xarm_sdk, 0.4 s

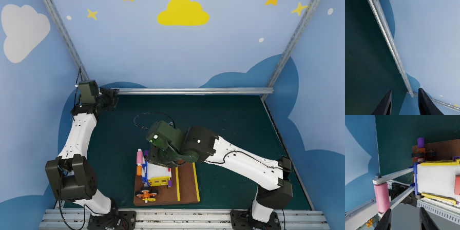R 149 114 300, 19 55 -82, 1 -83 -55, 41. L 483 311 295, 84 -26 -47, 42 -22 88, 35. Camera -126 36 892, 63 1 -78, 0 -100 -1
right.set_servo_cartesian([148.8, 113.7, 299.9, -145.8, -9.6, -5.5])
right.set_gripper_position(374)
left.set_servo_cartesian([483.3, 311.2, 295.2, 117.8, -4.5, 70.2])
left.set_gripper_position(323)

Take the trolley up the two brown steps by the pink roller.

right.set_servo_cartesian([149.7, 117.0, 335.4, -139.1, -11.2, -6.2])
left.set_servo_cartesian([483.0, 311.2, 295.3, 117.9, -4.6, 70.2])
left.set_gripper_position(319)
